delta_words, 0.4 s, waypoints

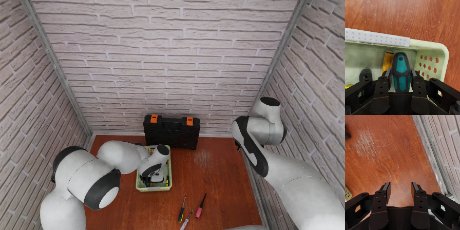R 370 782 505, 0 100 -1, 90 -1 -43, 36. L -138 1099 486, -32 95 -7, -93 -33 -18, 30. Camera 1157, 1 73 69, 100 -1 0

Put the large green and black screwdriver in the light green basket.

L right 1 up 1 near 2 tipaway 0 close 30
